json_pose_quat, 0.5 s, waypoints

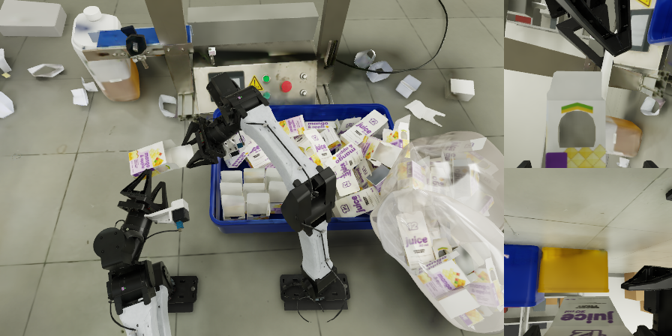R 298 128 271, -22 77 -60, -96 -29 -1, 64. L 221 204 273, 98 -21 7, 4 -19 -98, 71. Camera -87 -17 875, 49 -3 -87, -2 -100 2
{"right": {"position": [0.298, 0.128, 0.271], "rotation": [0.272, -0.720, 0.530, 0.356], "gripper": 0.064}, "left": {"position": [0.221, 0.204, 0.273], "rotation": [0.409, -0.474, 0.488, -0.608], "gripper": 0.071}}

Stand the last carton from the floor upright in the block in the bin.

{"right": {"position": [0.306, 0.090, 0.272], "rotation": [0.294, -0.803, 0.465, 0.230], "gripper": 0.061}, "left": {"position": [0.193, 0.187, 0.323], "rotation": [0.314, -0.558, 0.500, -0.583], "gripper": 0.072}}
